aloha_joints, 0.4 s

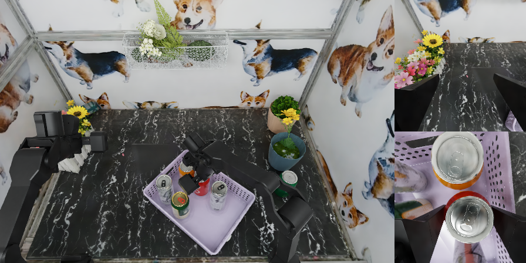R joints 39 104 81 -53 0 0, 304 -60 93, 19 16 -97, 63 -78 -1, 61. L joints 0 71 77 -45 0 1, 355 308 289, 77 0 -64, -1 -100 0, 86. Camera -114 -44 880, 63 -1 -77, -2 -100 -1
[0.007, 1.235, 1.339, -0.794, 0.007, 0.009, 1.00, 0.684, 1.809, 1.414, -0.918, -0.005, -0.001, 0.71]

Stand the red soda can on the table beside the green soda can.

[0.007, 1.235, 1.339, -0.794, 0.007, 0.009, 1.00, 0.686, 1.804, 1.500, -1.021, 0.004, 0.020, 0.23]
